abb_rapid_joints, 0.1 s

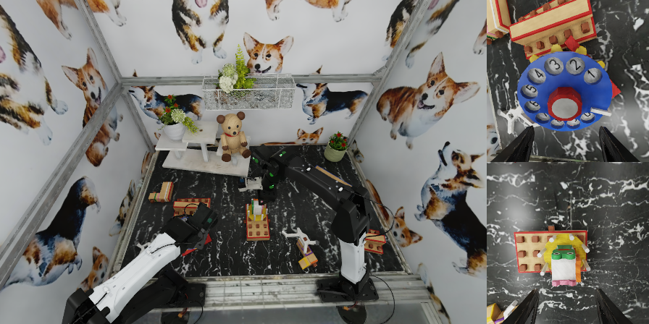R joints 39 115 110 -75 -11 -49, 305 -8 168, 1 26 -96, 100 0 1, 57. L joints -36 54 41 -62 -25 -16, 182 261 121, 43 23 -87, -21 -91 -34, 64. Camera -130 71 884, 65 -2 -76, -3 -100 0
T_ROB_R: MoveAbsJ [39.1,114.7,110.3,-74.6,-11.4,-49.0], vmax, fine, tool0;
T_ROB_R: g_MoveTo 56.8;
T_ROB_L: MoveAbsJ [-35.9,54.3,40.6,-62.2,-25.4,-16.0], vmax, fine, tool0;
T_ROB_L: g_MoveTo 63.7;

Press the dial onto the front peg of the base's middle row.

T_ROB_R: MoveAbsJ [39.2,115.7,111.0,-75.4,-11.3,-49.0], vmax, fine, tool0;
T_ROB_R: g_MoveTo 56.4;
T_ROB_L: MoveAbsJ [-35.8,54.4,40.2,-61.8,-25.7,-15.7], vmax, fine, tool0;
T_ROB_L: g_MoveTo 64.2;
